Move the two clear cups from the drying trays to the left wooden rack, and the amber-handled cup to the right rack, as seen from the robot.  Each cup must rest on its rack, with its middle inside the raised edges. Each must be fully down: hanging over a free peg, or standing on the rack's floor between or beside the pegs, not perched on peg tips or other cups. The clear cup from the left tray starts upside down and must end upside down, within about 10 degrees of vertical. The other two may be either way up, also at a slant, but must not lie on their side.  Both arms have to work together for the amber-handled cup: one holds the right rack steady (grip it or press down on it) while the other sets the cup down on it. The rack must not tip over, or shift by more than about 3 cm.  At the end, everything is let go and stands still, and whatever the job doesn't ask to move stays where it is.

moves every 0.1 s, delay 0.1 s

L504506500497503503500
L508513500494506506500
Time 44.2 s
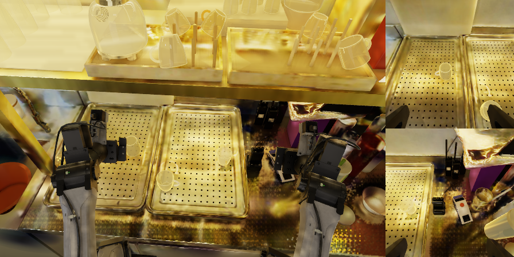C548 R578650360508555583599501489092 L438651370502555584600502496092

L514525500490512512500
L520534499485517517500
L522542498482520520500
L521546496481522522500
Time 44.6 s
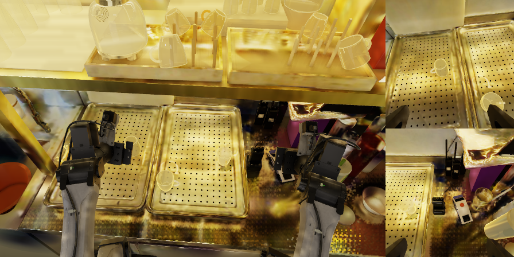C548 R578650360508555583599501489092 L445658371508563577597512479092

L520548495481523523500
L519548494481524523500
L520546494482525522500
L519545493482526522500
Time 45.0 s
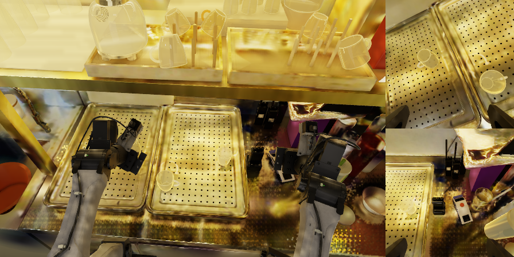C548 R578650360508555583599501489092 L452670371512577562585525453092

L519543493482527521500
L519541492482528521500
L518539492481529520500
L518534492482529519500
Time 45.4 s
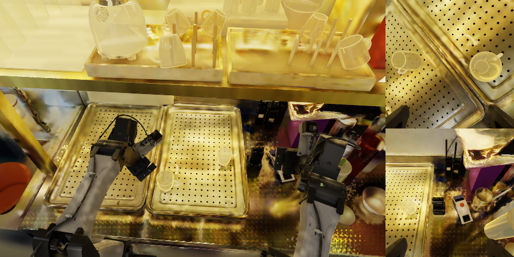C548 R578650360508555583599501489092 L460684371512589544563528427092

L518528494482530517500
L519522495484531516500
L520518496483531515500
L519518494482531514500
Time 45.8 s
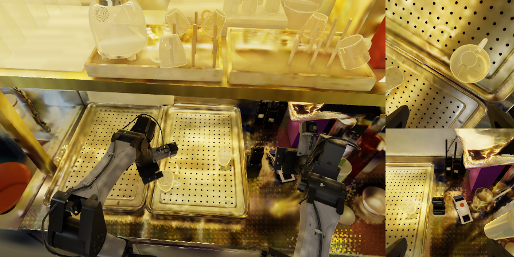C548 R578650360508555583599501489092 L467693372509596527534522409092

L518518492481531513500
L515517490481530512500
L511514488483526511500
L508510487485521509500
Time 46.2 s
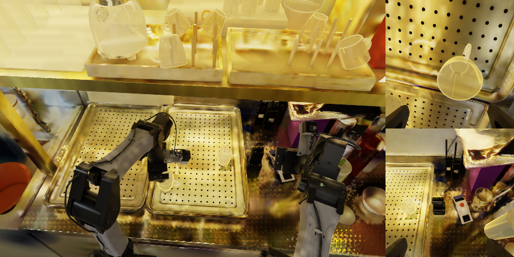C548 R578650360508555583599501489092 L474699374505599511505510401092

L502504486488514507500
L498500486491509505500
L496499487492505505500
L496499487493504504500
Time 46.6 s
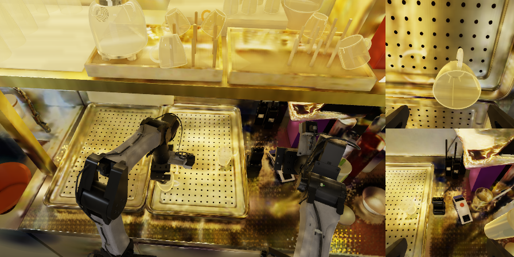C548 R578650360508555583599501489092 L476701373502600506495506400092

L496499488493503504500
L496499488494503504500
L497499489494502504500
L497500491495501503500
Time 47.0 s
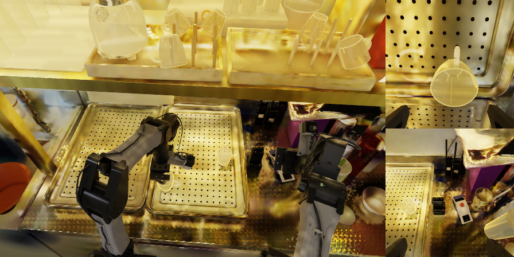C548 R578650360508555583599501489092 L475700372500600503493503400092

L497500493496500502500
L498500496
L499500498
hold
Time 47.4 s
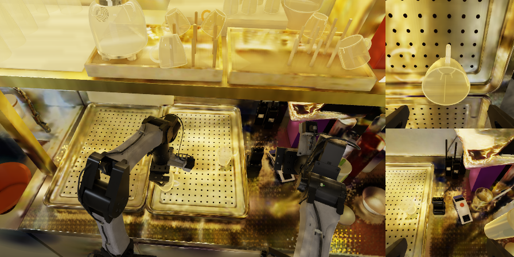C548 R578650360508555583599501489092 L475700370499600500493500400092

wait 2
L500508502
L501516502
L501515502
L501520503
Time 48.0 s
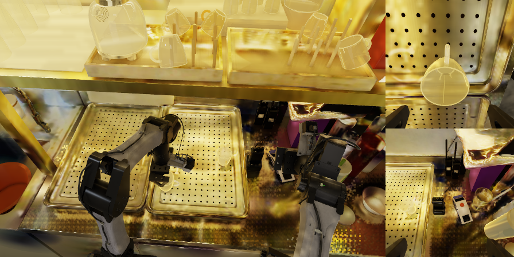C548 R578650360508555583599501489092 L475702370498600498493498400092

L502521504
L502522504
L502518504
L502516505503500499500
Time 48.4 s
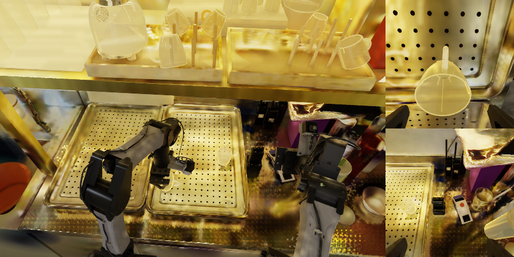C548 R578650360508555583599501489092 L475706370498600498493497400092

L502515505503500499500
L502517504
L502518503
L502518503
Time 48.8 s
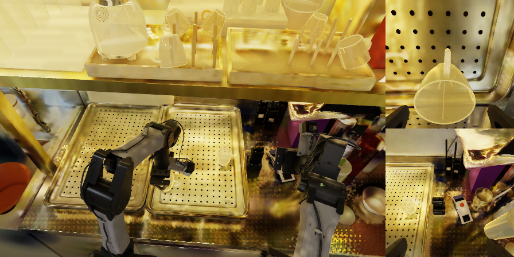C548 R578650360508555583599501489092 L475708370498600498493498400092

L502514503
L502511503
L502509503
L502509502
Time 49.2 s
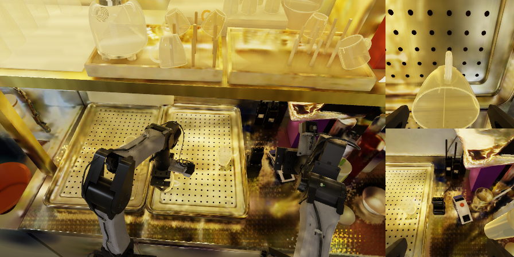C548 R578650360508555583599501489092 L475710371498600499493499400092

L502509501
L501509501
L501506501
L501503502
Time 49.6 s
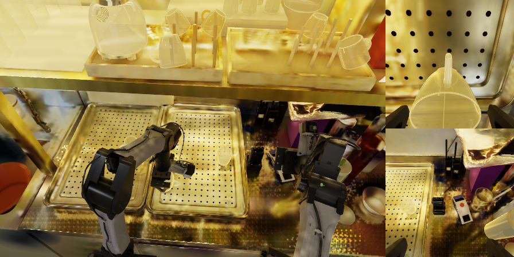C548 R578650360508555583599501489092 L475712370499600499492499400092

L501501502
hold
hold
hold
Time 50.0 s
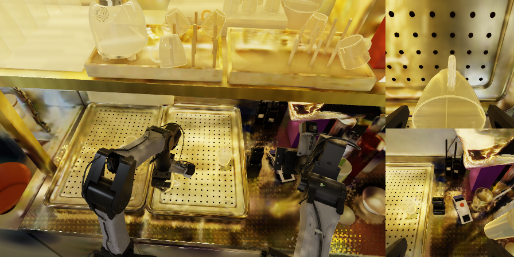C548 R578650360508555583599501489092 L476712371499600501492500400092

hold
L500500499500500500494
L500500499500500500494
L500500499500500500487
L500499500500500500487
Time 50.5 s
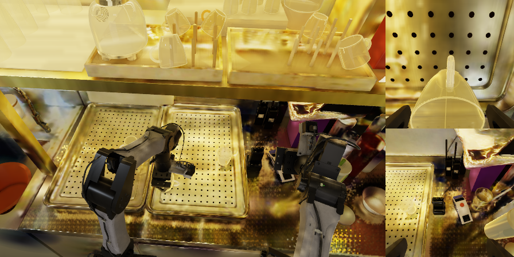C548 R578650360508555583599501489092 L476712371499600500492500400084

L500499500500500500487
L500499500500499500487
L500499500500500500487
L500499500500500500487
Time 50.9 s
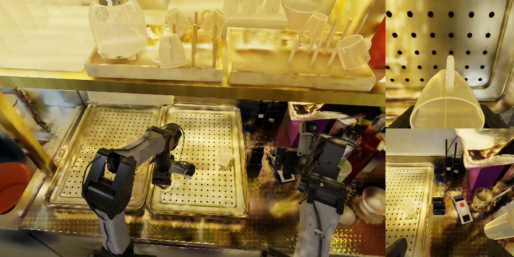C548 R578650360508555583599501489092 L476712371499600500492500400068

L500499500500500500487
L500499500500500500494
L500499500500500500494
R492502499502501505500 L500488500501500499494
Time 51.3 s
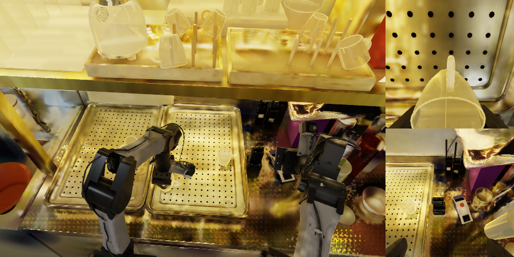C548 R578650360508555583599501489092 L476712371499600500492500400068

R485504499505502511500 L500477500502500499504
R473506497509503520500 L505460499510504496500
R464502498513504527500 L509443498517508493500
R459498499515504533500 L515437497525513489500
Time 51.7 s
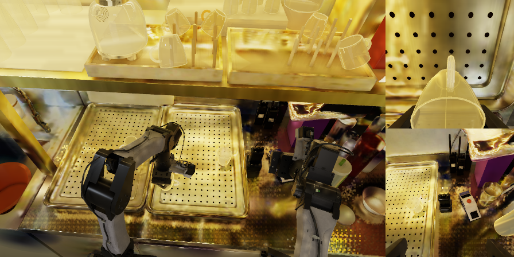C548 R572655358502554584598515488092 L477707371501600506490506401068

R457496501516504537500 L517442494528516488500
R458495502514504540500 L518458493528518488500
R457494503513503542500 L521467497529519488500
R459492503511503542500 L525467504532519485500
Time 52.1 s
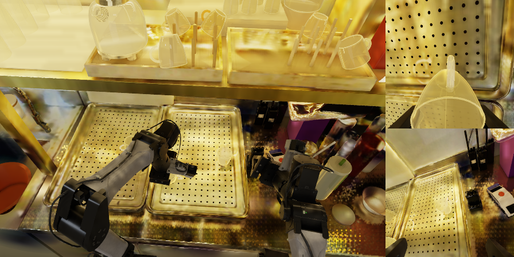C548 R557659356485544589587548491092 L480693366513595528477530407068

R461491502510503543500 L528462508534519483500
R463491502507502543500 L530457510536519481500
R465490502506502543500 L533453510537520480500
R466489503505501543500 L535451509538520479500
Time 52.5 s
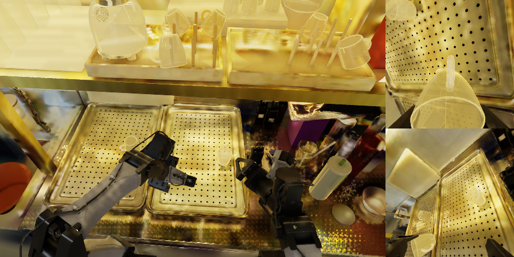C548 R542663355467533589562578494092 L485688364530582548468556423068

R466488502503500544500 L536448508538520478500
R467487502502500544500 L537444507539520476500
R467484501501499544500 L537440507540520475500
R468483501500497543500 L536437505540519475500
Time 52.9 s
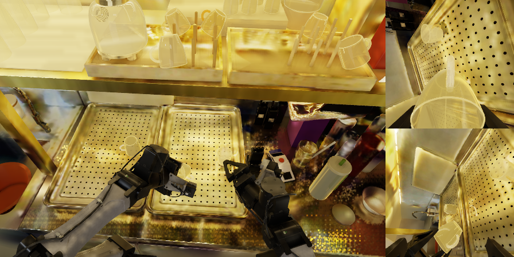C548 R529668354453522585530595492092 L492683363550562560468578447068

R470482502499497542500 L535434503540518475500
R476482503499497536500 L531435502536515476500
R480482502499497531500 L526437501533513478500
R490478503502500522500 L519443502526510482500
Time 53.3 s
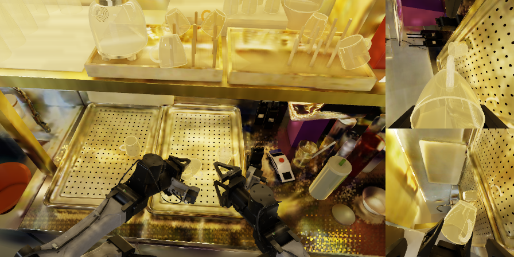C548 R520670354443511581499599485092 L499677363566539564475592469068

R496477502504501515500 L513448501522507486500
R500480502504502510500 L509454500518505488500
R501485502504502506500 L507460500515504490500
R501488501503502505500 L506464499514504491500
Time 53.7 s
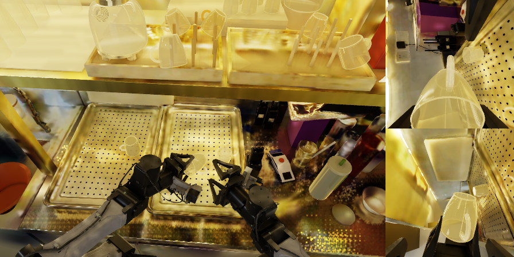C548 R519667354442505581489598486092 L501673364570531565480595477068

R501490501503501504500 L505466498513504492500
R501492501502501503500 L504469499512503492500
R501495501 L503475500509502494500
R501498501 L502483502506501496500
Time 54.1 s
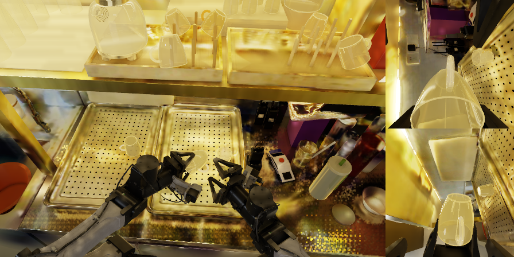C548 R519665354443502582486598488092 L502667363573522565484598485068

L501490502504500497500
L500493502
L500497502
hold
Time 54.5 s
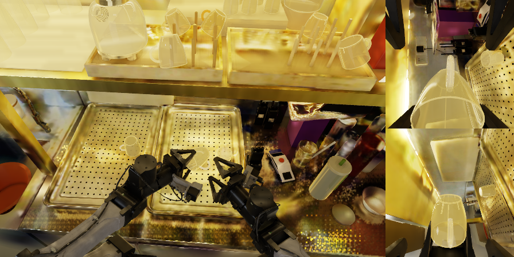C548 R519664354443501582486598489092 L503663363574517565487599489068

L499502501
L499503501
L499504501
L499503501
L499503501
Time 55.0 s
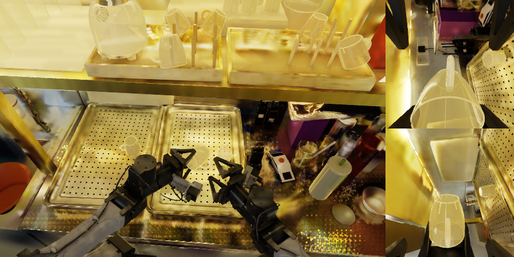C548 R519664354443501582486598489092 L503663363574517565487599489068

L499502501
L499502501
L499502501
L499502501
L500502500
L500502500
hold
R495500506
R490500512 L500502500
R485497519501500500495
R482488522504500502495
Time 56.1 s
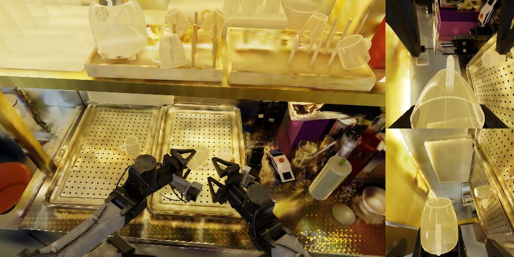C548 R517671357443509582489598482090 L503663363574517565487599489068

R482476523507500504495
R483469524509501505500
R485469522510501505500 L502501498
R484472521509500505500 L506501494499505500500
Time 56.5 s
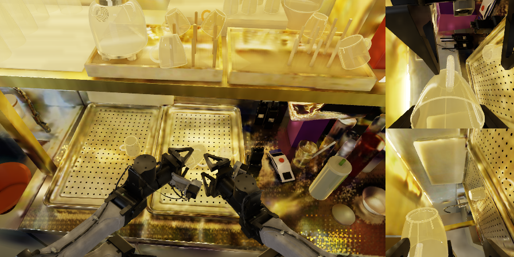C548 R512671365444510582490598481086 L500664366569517570487598489068

R488475513508500504500 L508501492499507500500
R491479506506499503500 L509500491499507500500
R494482501506498503500 L508499492500506500500
R496485500505499502500 L503498497
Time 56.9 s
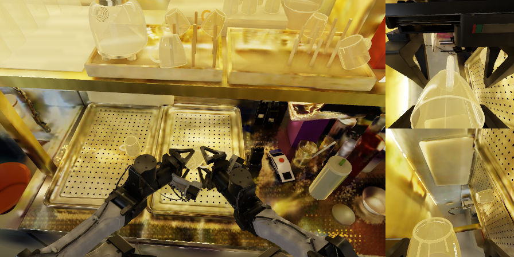C548 R510669368444506582488598484086 L503664363574518564487598488068

R497486501505499502500 L498498502
R497486500504499502500 L496498504501497501500
R497487500504499501500 L496498505501497501500
R497490500503499501500 L496498505501497501500
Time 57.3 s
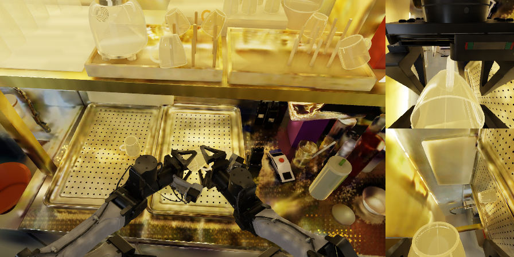C548 R509667369444504582486598486086 L504664362575518563486598488068

R498494500 L496498504501497501500
L497498504
L497498503
L498497503
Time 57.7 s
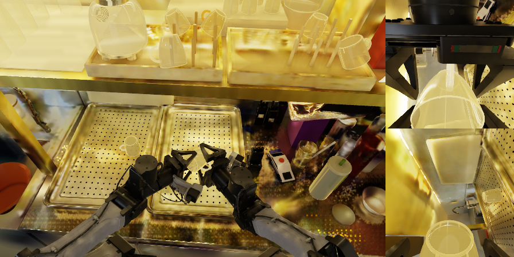C548 R509665369443502582485598488086 L504665363575519563486598488068

L499497502
L499496501
L500496501
L500496501
